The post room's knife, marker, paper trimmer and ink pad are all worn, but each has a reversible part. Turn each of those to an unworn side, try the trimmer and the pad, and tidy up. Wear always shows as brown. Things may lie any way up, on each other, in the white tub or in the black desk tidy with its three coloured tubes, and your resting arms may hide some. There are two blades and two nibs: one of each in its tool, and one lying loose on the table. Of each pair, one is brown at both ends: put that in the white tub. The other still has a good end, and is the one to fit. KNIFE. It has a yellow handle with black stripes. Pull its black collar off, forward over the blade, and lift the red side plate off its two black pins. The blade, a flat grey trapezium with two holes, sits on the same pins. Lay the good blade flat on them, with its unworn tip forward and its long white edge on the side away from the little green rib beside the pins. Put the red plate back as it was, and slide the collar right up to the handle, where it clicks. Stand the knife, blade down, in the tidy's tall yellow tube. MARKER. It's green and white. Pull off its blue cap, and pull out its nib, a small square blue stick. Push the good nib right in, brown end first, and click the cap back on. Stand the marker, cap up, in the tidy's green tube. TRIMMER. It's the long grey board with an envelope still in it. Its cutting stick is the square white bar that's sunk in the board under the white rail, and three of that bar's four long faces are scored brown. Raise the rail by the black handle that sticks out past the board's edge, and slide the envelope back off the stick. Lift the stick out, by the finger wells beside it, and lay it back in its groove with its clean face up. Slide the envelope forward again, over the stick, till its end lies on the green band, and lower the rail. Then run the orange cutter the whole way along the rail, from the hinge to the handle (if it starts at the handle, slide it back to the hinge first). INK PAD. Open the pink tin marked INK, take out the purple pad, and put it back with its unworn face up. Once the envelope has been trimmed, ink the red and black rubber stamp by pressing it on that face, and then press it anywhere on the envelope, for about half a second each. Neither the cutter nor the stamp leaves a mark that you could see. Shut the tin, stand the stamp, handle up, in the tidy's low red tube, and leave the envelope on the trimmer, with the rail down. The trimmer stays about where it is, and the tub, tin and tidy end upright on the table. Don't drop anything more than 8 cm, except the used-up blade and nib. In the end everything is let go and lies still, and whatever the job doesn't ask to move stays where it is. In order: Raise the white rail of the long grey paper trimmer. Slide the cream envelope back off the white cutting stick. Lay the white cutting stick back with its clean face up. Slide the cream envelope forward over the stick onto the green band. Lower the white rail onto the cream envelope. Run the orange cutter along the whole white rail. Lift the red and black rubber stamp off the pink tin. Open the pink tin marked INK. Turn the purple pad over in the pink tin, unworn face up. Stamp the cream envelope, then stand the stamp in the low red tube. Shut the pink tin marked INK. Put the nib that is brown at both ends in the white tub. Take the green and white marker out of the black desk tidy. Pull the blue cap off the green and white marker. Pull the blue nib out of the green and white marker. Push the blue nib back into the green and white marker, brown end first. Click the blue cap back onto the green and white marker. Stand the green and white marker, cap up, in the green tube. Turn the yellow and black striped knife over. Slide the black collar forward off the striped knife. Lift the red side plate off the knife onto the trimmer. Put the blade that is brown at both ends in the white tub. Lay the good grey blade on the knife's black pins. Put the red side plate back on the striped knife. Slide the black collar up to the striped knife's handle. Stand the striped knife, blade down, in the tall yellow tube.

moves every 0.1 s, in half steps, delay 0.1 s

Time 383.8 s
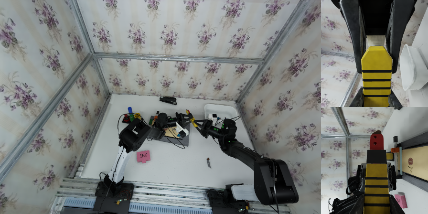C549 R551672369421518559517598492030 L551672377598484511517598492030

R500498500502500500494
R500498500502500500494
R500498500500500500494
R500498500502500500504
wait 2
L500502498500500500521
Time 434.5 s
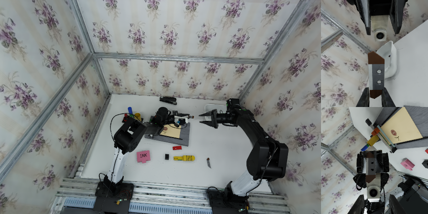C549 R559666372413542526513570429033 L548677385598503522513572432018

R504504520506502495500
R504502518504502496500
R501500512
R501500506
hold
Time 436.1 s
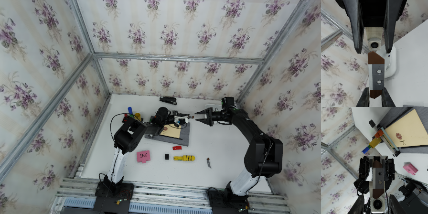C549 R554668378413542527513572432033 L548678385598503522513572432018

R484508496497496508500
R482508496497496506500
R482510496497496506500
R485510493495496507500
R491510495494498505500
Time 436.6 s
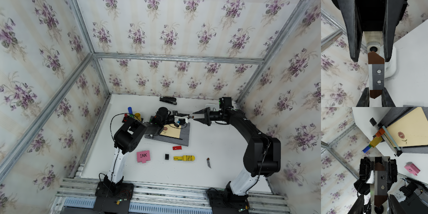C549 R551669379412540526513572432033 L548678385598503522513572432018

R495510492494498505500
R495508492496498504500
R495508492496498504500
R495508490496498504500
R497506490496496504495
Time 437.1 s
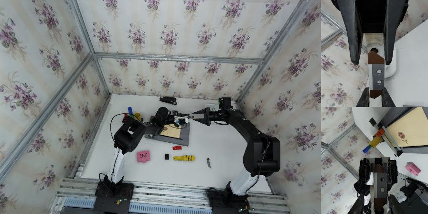C549 R550669379412540526512572432033 L548678385598503522513572432018

R497500494498498504495
R498498496500498502495
R500500498500498500495
R500500498500500500495
R500500500500500500495
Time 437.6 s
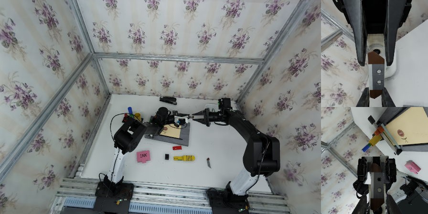C549 R550670378411539525512571431025 L548678385598503522513572432018

R500500500500500500495
R500500500500500500495
R500500500500500500495
R500500500500500500495
R500500500500500500495
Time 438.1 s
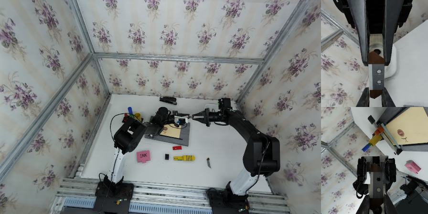C549 R550670378411539525512571431018 L548677385598503522513572432018

R500500500500500500495
R500500500500500500495
R500500500500500500508
hold
hold
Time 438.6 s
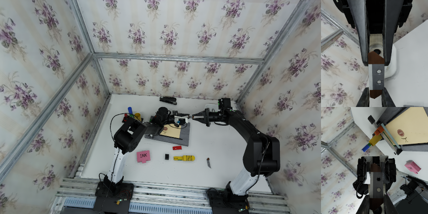C549 R550670378411539525512571431018 L548677385598503522513572432018

hold
L500500500500500500515
L500500500500500500515
L500500500500500500509
hold
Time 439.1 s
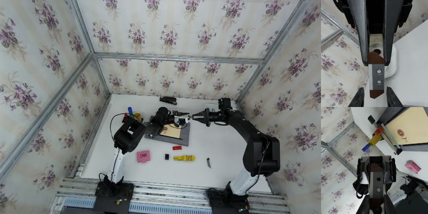C549 R550670378411539525512571431018 L548677385598503522513572432032

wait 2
L482500496
L465500491
L455500488
L462488485
L470468483508502495500
L476460480509504493500
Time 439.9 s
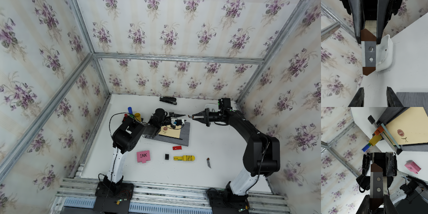C549 R550670378411539525512571431018 L542682386597507524513570429032

L476464480508504495500
L476470482508504495500
L476474484506504495500
L476474482506504495500
L478474482506504495500
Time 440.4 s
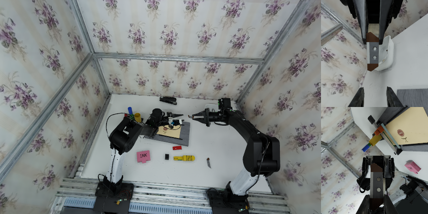C549 R550670378411539525512571431018 L538681385597506524513570430032

L482472484506504495500
L489472485508504495500
L493474487506504497500
L493476487506504497500
L495476486506504497500
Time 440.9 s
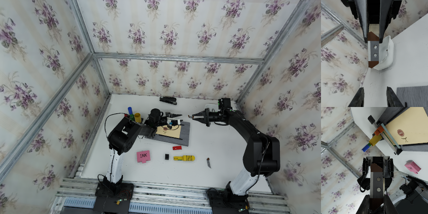C549 R550670378411539525512571431018 L537680384597505524513571431032

L493478487504504498500
L495482488
L497490494
hold
hold
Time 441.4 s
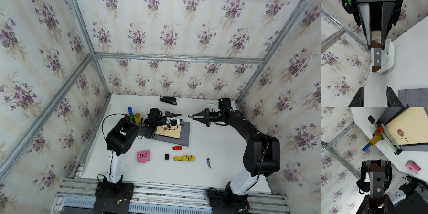C549 R550670378411539525512571431018 L536677382598503522513572432032

hold
hold
R506482503501498494500
R515464507503498490500
R532478521510496475500
R549506529512496461500
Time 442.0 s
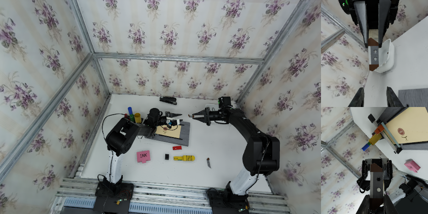C549 R550667378411540523514572432018 L536677382598503522513572432032

R563544532511496451500
R573566531509498445500
R575568529508496441500
R575560531512496441500
R577556533514494440500
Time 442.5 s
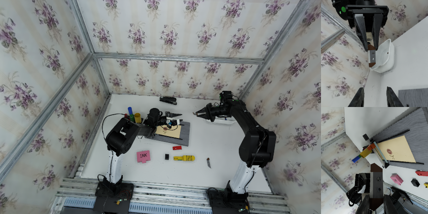C549 R559673385423559524536571439018 L536677382598503522513572432032

R580556535514494440500
R582556536514496438500
R584554538514496438500
R584552538514496438500
R586550542516496440500
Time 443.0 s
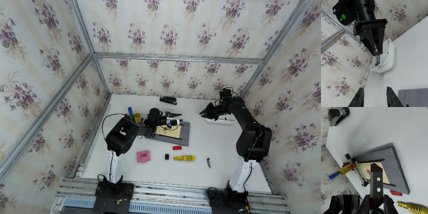C549 R569683392444579527560560447018 L536677382598503522513572432032

R589550546516496440500
R589548550518496438500
R591544554520496438500
R592540556522496438500
R590538556522496438500
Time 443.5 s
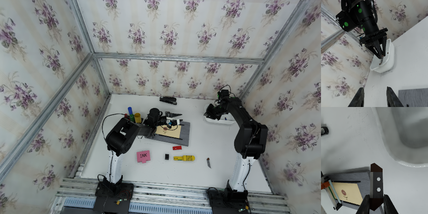C549 R581693398470590531579542455018 L536677382598503522513572432032

R590542554520496438500
R570536540514498453500
R568534536512500457500
R564528534512500459500
R564526534512502461500
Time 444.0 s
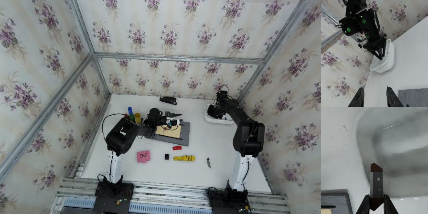C549 R591699405492592539590523463018 L536677382598503522513572432032

R553520527509502467500
R549518526509502471500
R544514522509504473500
R542514520508504475500
R540514520506504475500
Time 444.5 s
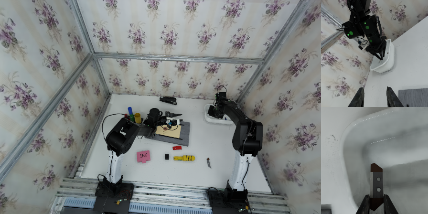C549 R597703408504590544593512466018 L536677382598503522513572432032

R538514518506504477500
R538512518506504477500
R536512517506504479500
R534508515506504481500
R529508509505506485500
